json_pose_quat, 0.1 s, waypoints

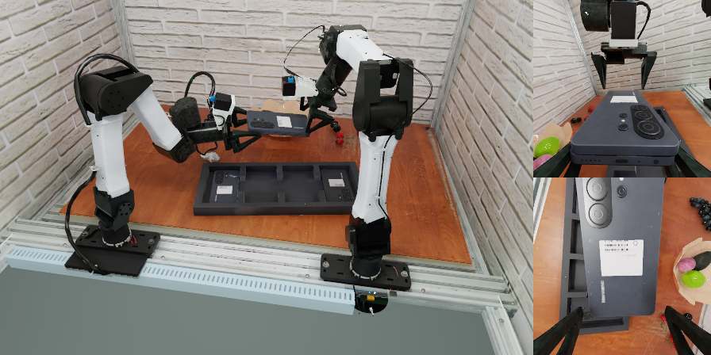R 325 -131 227, 9 43 -90, 94 25 21, 92. L 292 4 208, 25 -96 10, -94 -27 -20, 78. Camera -601 -174 701, 80 13 -59, 16 -99 0
{"right": {"position": [0.325, -0.131, 0.227], "rotation": [0.093, -0.577, -0.786, -0.203], "gripper": 0.092}, "left": {"position": [0.292, 0.004, 0.208], "rotation": [0.390, 0.487, -0.463, 0.629], "gripper": 0.078}}

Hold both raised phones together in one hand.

{"right": {"position": [0.326, -0.130, 0.225], "rotation": [0.090, -0.573, -0.787, -0.209]}, "left": {"position": [0.293, 0.005, 0.208], "rotation": [0.387, 0.487, -0.461, 0.632], "gripper": 0.037}}
